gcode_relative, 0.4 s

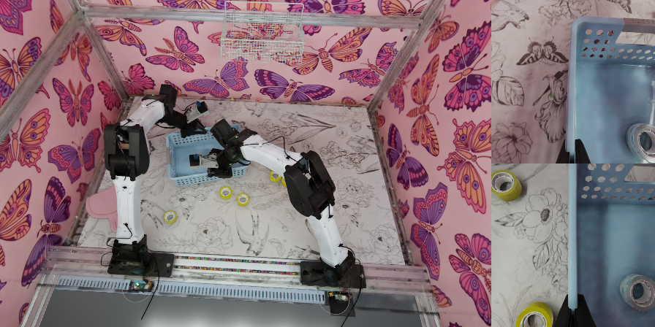R 306 114 83, -8 56 -83, 97 24 7, 6. L 500 165 81, 15 -71 -68, -96 -27 7, 6. Camera -132 -27 893, 52 2 -86, 5 -100 1

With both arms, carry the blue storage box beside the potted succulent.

T1 G91 G1 X0.6 Y-0.4 Z-0.1 A-0.3 B-0.1 C-0.2 S0.0
T2 G91 G1 X-0.2 Y-0.7 Z-0.1 A0.0 B0.0 C0.0 S0.0
